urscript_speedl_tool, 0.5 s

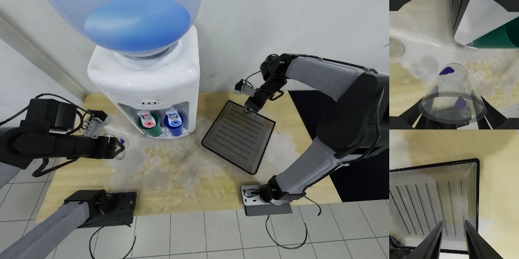R 274 483 337, -17 98 -1, 61 11 78, 40. L -287 436 125, 17 95 25, 98 -15 -9, 71. Camera 563, 3 91 42, 100 -3 0

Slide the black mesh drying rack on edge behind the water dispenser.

speedl(in_tool([-0.008, 0.087, 0.010, -0.20, -0.13, -0.15]), a=5) # right
rq_move(143) # right
speedl(in_tool([0.064, -0.069, 0.019, 0.22, -0.15, -0.12]), a=5) # left
rq_move(129) # left
